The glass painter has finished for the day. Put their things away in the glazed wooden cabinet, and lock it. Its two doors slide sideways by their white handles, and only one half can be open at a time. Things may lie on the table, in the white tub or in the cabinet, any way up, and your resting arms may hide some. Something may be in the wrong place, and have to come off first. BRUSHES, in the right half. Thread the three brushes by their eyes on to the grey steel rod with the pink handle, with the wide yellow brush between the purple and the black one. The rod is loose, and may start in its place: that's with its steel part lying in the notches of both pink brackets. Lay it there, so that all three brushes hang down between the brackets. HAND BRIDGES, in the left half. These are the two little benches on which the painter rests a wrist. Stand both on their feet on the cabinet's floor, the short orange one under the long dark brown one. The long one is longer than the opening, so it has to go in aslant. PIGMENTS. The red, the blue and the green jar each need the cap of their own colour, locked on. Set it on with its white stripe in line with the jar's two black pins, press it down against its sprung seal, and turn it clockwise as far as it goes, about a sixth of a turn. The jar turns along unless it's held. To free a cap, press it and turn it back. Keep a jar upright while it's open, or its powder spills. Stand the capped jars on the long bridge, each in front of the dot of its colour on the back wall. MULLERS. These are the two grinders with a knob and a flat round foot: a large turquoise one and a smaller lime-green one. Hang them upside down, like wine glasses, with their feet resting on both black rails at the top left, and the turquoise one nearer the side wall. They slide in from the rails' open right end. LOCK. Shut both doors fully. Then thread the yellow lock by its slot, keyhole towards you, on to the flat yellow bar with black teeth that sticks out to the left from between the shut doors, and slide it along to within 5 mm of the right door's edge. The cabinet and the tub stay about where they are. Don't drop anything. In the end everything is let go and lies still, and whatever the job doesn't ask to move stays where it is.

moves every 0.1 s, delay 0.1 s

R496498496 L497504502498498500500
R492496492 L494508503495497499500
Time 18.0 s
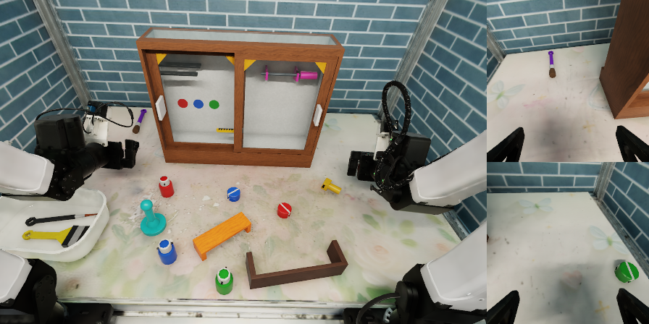C542 R590607377522544587598491480094 L422600380505539592600506493094

R483490487501498501494 L492511511492496498493
R478481485502498502494 L492510521491495497493
R473475485503498503490 L491507531491494497489
R470476484503498503493 L490509535490493497492
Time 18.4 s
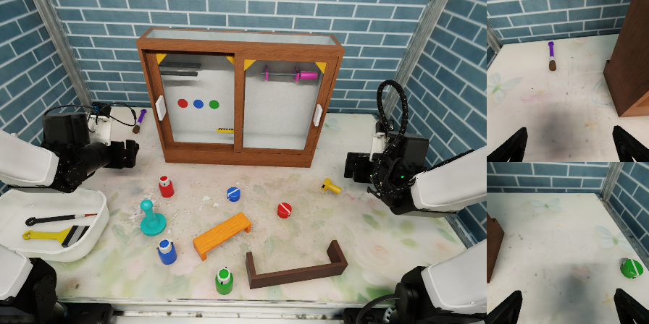C542 R583604374518543589598492484087 L421604383503546589600504495086

R473484484501499503500 L490510530490494497500
R474486487500500503492 L490512530489494498490
R474484490500500503492 L489513531489494498490
R472477493501500503495 L490513536489494498494
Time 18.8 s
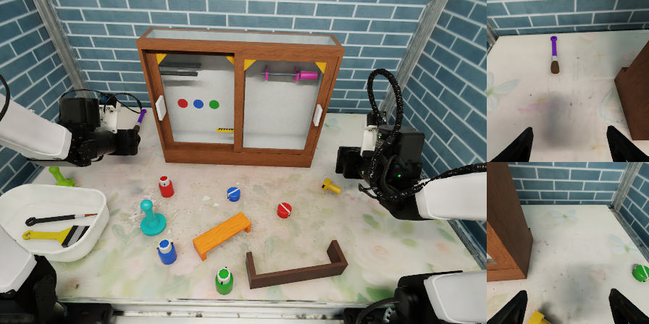C542 R572597370511540591599494490077 L420607394500554584600502499074

R480476497502501503500 L491511528491494498500
R480473503503501503493 L491512528490494498490
R477475506502501503493 L490513531489494498490
R471475507502500503500 L490513538489494498495
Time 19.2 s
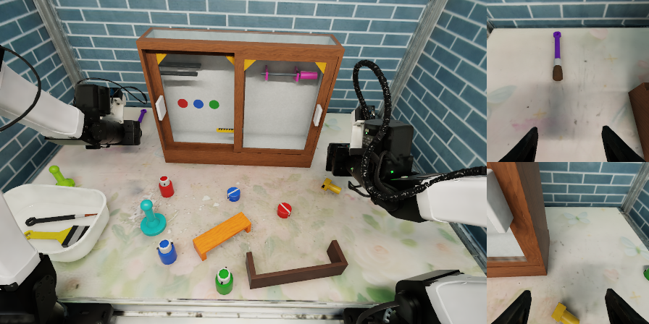C542 R563592369507540591600495495070 L418610405497561579600501504064

R472474511503500503494 L489514538489494498490
R476476514503501503495 L489515536488493498490
R482479514502501503500 L490515530488494498495
R483477520504501503500 L490515529488494499492
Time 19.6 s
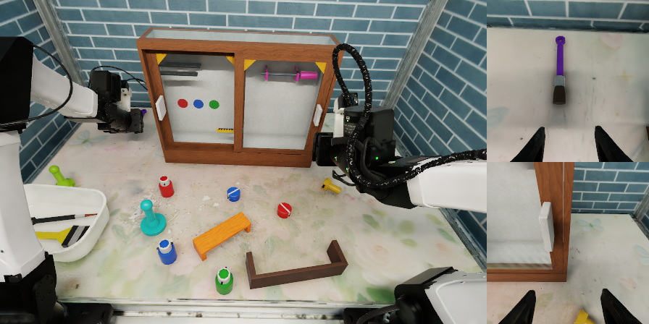C542 R553587371502539592600497499063 L416613419494567574600500509052

R484475525505500503500 L490516528488494499492
R489479529505500503500 L491515526488494499491
R495481529505501503500 L491515520489495499495
R495482527506501503500 L492513510490495499495
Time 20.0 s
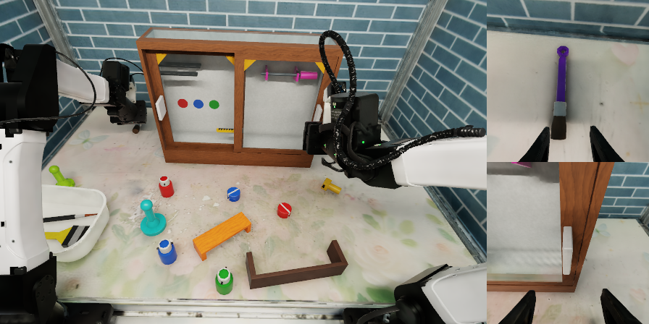C542 R549584378501539592600497500063 L415616431491573568599500513041

R494481526506501503500 L493511505492496499500
R485483520505500503493 L495506501495498500500
R479484516505501503493 L496501500
R469485511504501503491 L497499499
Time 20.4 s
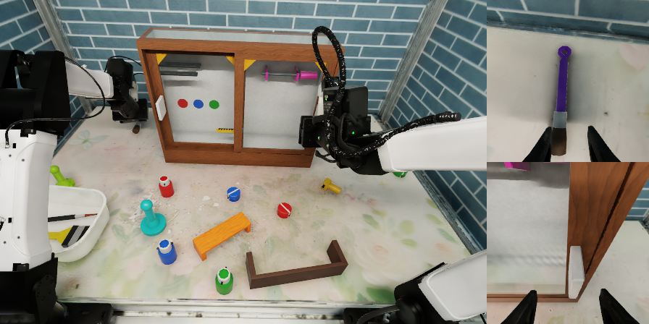C542 R547585383502540592600497499058 L414618434490577563599500515038

R462486507504502503495 L497498501
R460485506504503503490 L497498502
R454485505504502503493 L497498502
R461485505504501504500 L497498502
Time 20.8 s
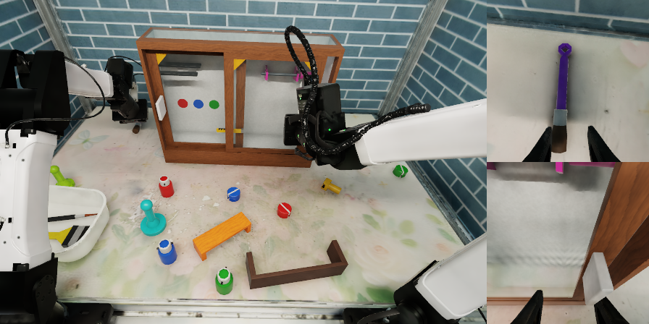C542 R536585384503540592600495499047 L414618433490577563599500515038

R461485505504502504493 L497499502
R460485505504502504493 L497499502
R462486505504502504495 L497502500
R458485504504501505493 L498503499
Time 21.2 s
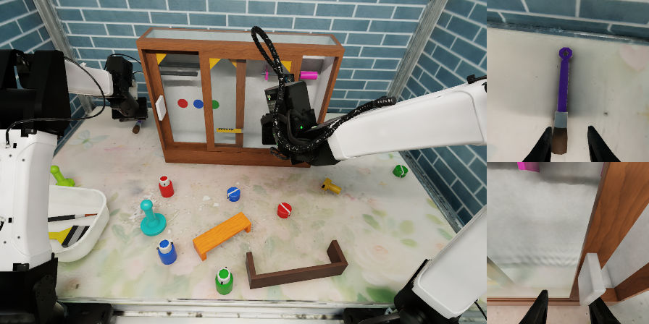C542 R524585385503540592600494499039 L414617434490577563599500516038

R458486504504502505494 L498503499
R466486504504502504500
R465486504504501504500
R467487503504502504500
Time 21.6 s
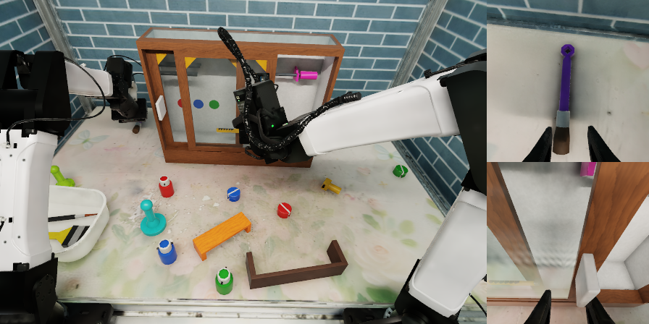C542 R512585385502539592600495500033 L413618434489578562599501516038

R467487503503502504495
R467487503503501505495
R476487503503501505500
R483487502503502504500
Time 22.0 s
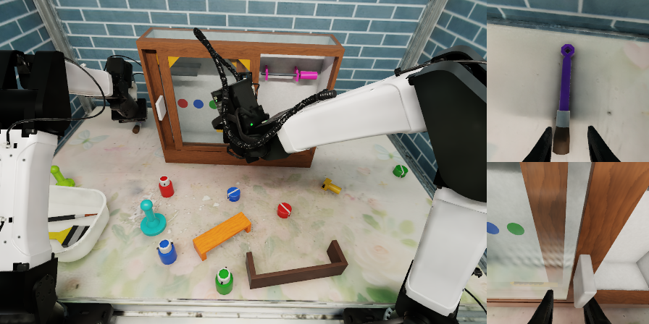C542 R503584386503538592600494500029 L413618434489578562599501516038

R488487502503502504500
R488487502503501504500
R488485503503500505500
R489483503504499506500
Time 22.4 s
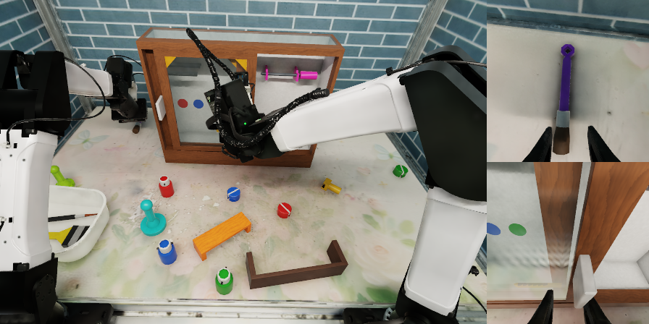C542 R502584386505538592600494497029 L413618434489578562599501516038

R489483503504499506500
R489484503504498506500
R489483503504499506500
R489483503504499506500
R492480504505498507500
R494478504505498508500
R497478504505498508500
R499478504505498508500
R502478504505498508500
R503478503505498508500
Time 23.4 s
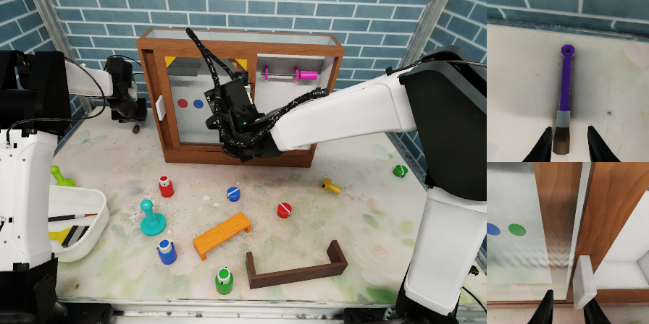C542 R502584386504538592600494498029 L413618434489578562599501516038

R504479502505498507500
R505482501504499505500
R505490499503500502500
R504496498501500500500
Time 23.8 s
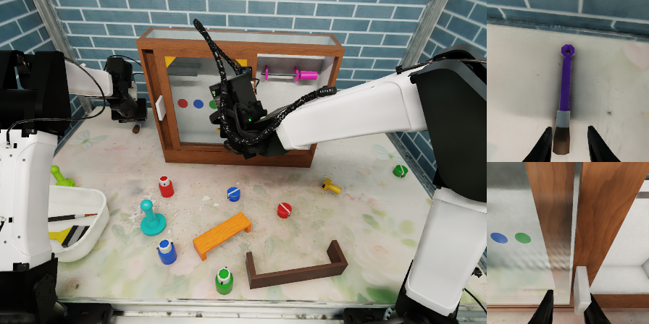C542 R502581387501536593600499499029 L413618434489578562599501516038

R504497498
R504496498
R505496499
R505496499
R505496499
R504496498
R504496498
